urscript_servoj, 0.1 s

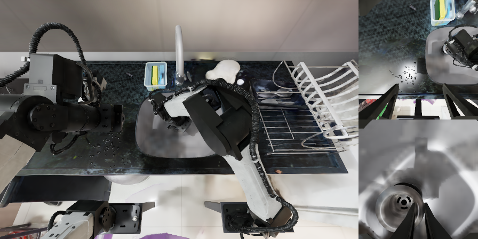R joints 39 140 88 -36 26 81, 378 -22 -87, 29 -33 -90, -68 -73 5, 18. L joints -3 63 56 -55 -1 -2, 262 218 175, 46 0 -89, -1 -100 0, 86. Camera 56 10 559, 46 -1 -89, -1 -100 1
servoj([0.6780, 2.4479, 1.5340, -0.6330, 0.4572, 1.4078]) # right
rq_move(207) # right
servoj([-0.0551, 1.1018, 0.9709, -0.9632, -0.0191, -0.0407]) # left
rq_move(23) # left

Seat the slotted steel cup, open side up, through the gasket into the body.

servoj([0.6664, 2.4472, 1.5308, -0.6126, 0.4357, 1.3987]) # right
rq_move(216) # right
